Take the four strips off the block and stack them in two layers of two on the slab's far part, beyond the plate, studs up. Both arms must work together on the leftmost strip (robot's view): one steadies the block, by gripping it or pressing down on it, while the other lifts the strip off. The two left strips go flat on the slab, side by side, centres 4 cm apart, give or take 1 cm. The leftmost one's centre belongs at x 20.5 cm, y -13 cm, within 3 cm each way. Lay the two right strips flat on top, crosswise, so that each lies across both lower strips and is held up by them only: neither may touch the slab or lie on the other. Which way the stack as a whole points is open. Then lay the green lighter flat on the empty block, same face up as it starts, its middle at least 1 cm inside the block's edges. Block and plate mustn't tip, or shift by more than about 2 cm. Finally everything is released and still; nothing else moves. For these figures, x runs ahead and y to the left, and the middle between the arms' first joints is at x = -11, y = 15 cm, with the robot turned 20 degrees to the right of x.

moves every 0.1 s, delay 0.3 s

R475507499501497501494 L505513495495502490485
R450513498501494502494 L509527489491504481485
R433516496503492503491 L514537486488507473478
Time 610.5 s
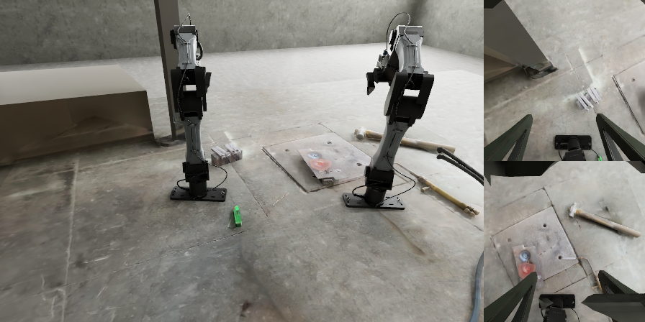C531 R635590527504588547600498496092 L458592538501589546600501495092

R433512494505495503493 L519537487489509469484
R435513493505498503491 L523535489490510467478
R436515495504499503494 L524533489491511466485
R437516496504500503491 L523532490492510466478
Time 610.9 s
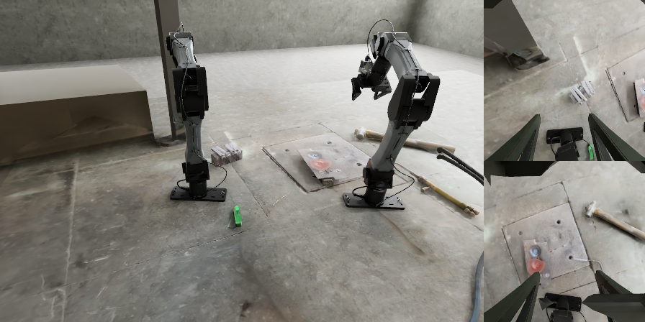C531 R617596527495589546599500510082 L459602533517592535599483496066

R438515497504501503493 L522531491493510466484
R437516498504501503491 L521530491494509466477
R436519500503500503494 L520530491494508466484
R436521500502499502491 L518531492496507468476
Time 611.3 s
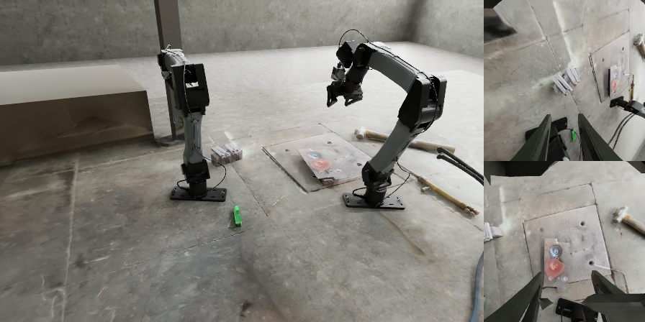C531 R592602524487587548597502523070 L464616528549586517587451496037

R436520499503498502494 L517533494497506470483
R434520499503498503491 L515533497500504476500
R434519499503497503493 L514532500502502482500
R433518499503496503491 L511528504505500489500
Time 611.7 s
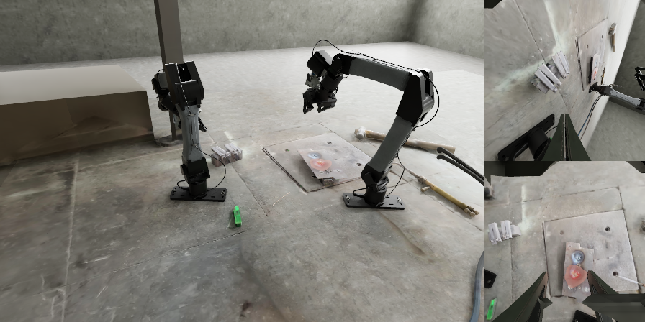C531 R568608523480585549595505531059 L470629522575566500566425501002

R430513500505495504494 L509523505505499493500
R427506502506495505491 L508516504504499496500
R426504502506495506493 L507512504503498497500
R426506502506494506491 L506506504502499497500
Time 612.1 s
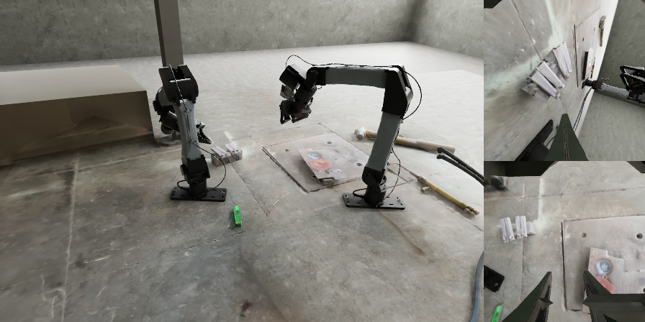C531 R545618521475585546592505540047 L474641520585552496553415502000

R425507501505494506494 L505502504501499497500
R425507500505493505491 L504500504501499497500
R424507500505493506494 L504499504501499497500
R430510499505493505492 L504499504501499497500
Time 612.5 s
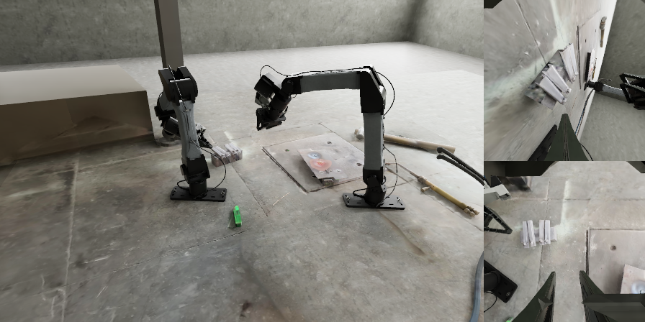C531 R521625520468583546587507548036 L474645520585552497552415500000

R436513498504493503494 L503500504501499497500
R451519496503495500500 L503499504501499497500
R462524495502496498500 L503499503501499497500
R476524494502498496500 L503499504502499498500
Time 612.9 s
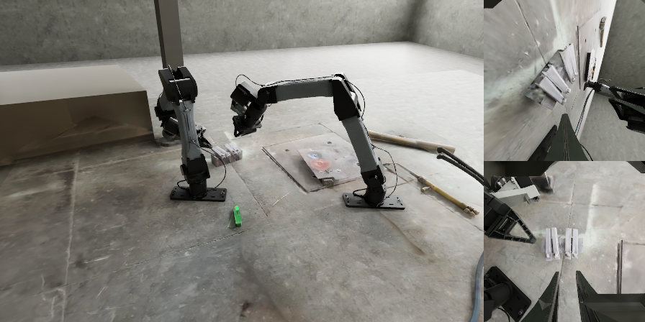C531 R498632519462581545583509555025 L475645521586552497552414501000

R482522495502499496500 L503499504502499498500
R487515497502500497500 L503499504502499498500
R488508499 L503499503502499498500
R491501500 L503499503502499498500
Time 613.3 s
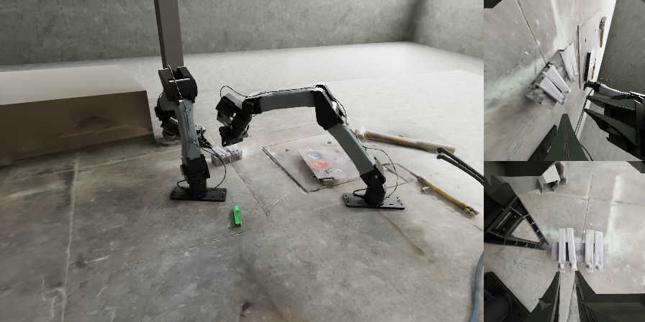C531 R488642517463583542581506559023 L475645521586551497551414501000

R493496501 L503499503
R493494501503500501500 L503499503
R493494501 L503499503
R493494501 L502499502
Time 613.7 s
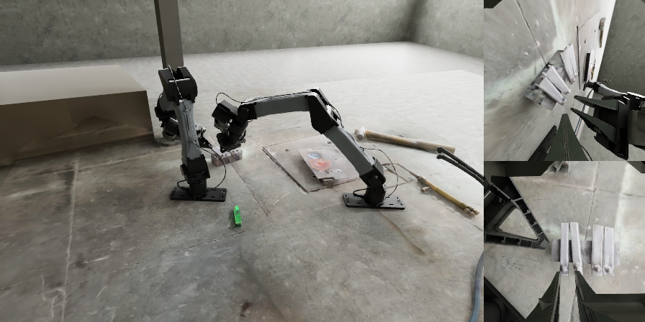C531 R486647516466584542581503559023 L475645521586551497551414501000

R493496500 L502499502
R494496500 L502499502
R494497500 L502499502
R494496500 L502499502
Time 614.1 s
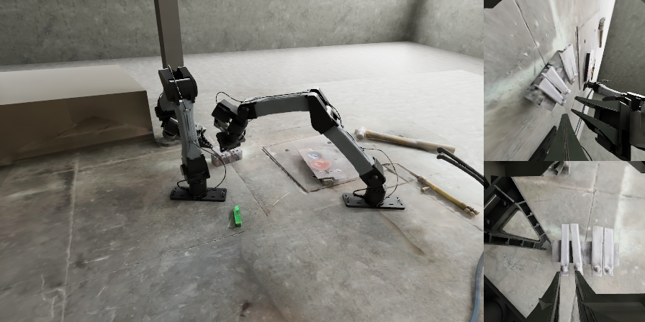C531 R486647516466584542581503559023 L475645521586551498551414501000

R494496500 L502499502
R494496500 L502499502
R494496500 L501499502
R494496500
R494496500
R494496500
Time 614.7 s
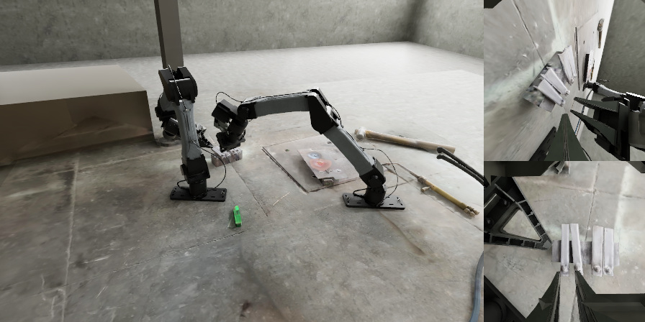C531 R486647516466584542581503559023 L475645521586550498550414501000

R494496500
R495497500
R497498501
hold
